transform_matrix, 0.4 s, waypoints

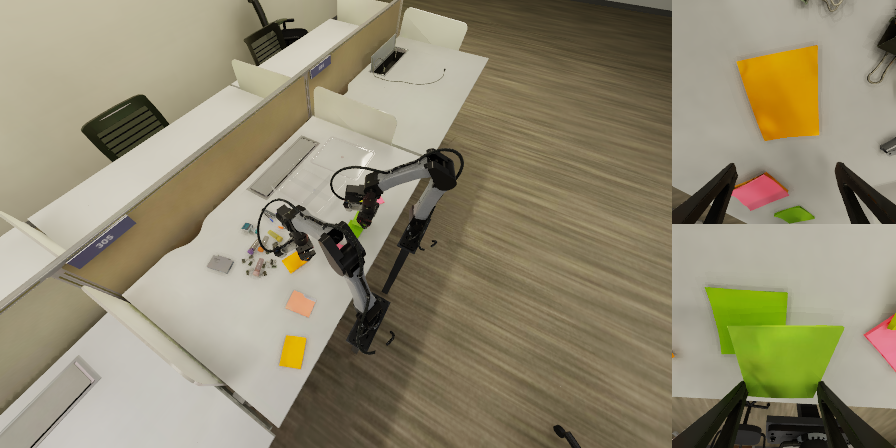R 207 -141 54, -2 -1 -100, 11 -99 1, 70. L 364 133 61, -1 1 -100, 85 -52 -2, 92. Camera -5 473 1016, 28 -46 -84, -85 -52 0
right matrix: 0.993 0.115 -0.020 0.207 0.115 -0.993 -0.008 -0.141 -0.021 0.006 -1.000 0.054; gripper: 0.070
left matrix: 0.520 0.854 -0.014 0.364 0.854 -0.520 0.008 0.133 0.000 -0.016 -1.000 0.061; gripper: 0.092

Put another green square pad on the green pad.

right matrix: 0.999 0.042 0.001 0.213 0.042 -0.999 0.007 -0.113 0.002 -0.007 -1.000 0.065; gripper: 0.058
left matrix: 0.427 0.904 -0.003 0.375 0.904 -0.427 -0.002 0.137 -0.003 -0.002 -1.000 0.058; gripper: 0.093
